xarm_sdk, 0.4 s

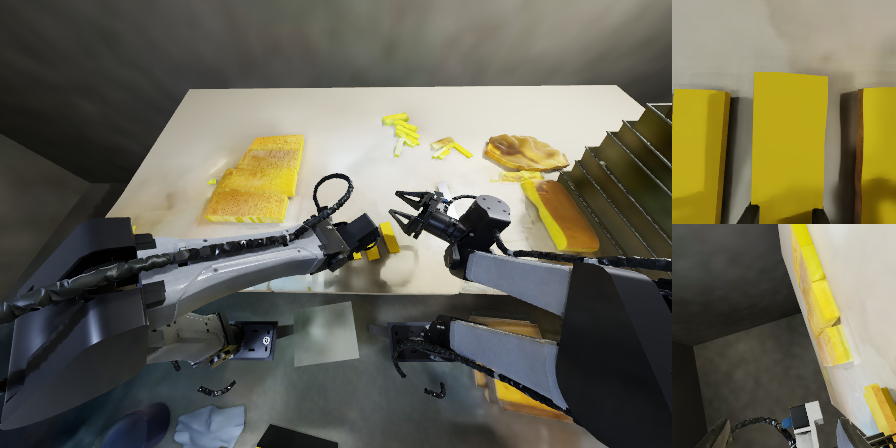R 316 -167 157, 61 78 -12, -28 7 -96, 60. L 229 6 50, 38 6 -92, 22 -98 3, 28. Camera 45 -15 571, 46 1 -89, 0 -100 -1
right.set_servo_cartesian([316.5, -167.1, 157.2, -97.3, 14.8, -40.1])
right.set_gripper_position(547)
left.set_servo_cartesian([229.0, 6.4, 50.4, 178.3, -22.6, 13.2])
left.set_gripper_position(252)

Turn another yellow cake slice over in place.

right.set_servo_cartesian([325.8, -134.7, 156.0, -96.3, 13.7, -37.3])
left.set_servo_cartesian([272.5, -4.7, 136.1, 141.7, -10.6, 25.1])
left.set_gripper_position(194)
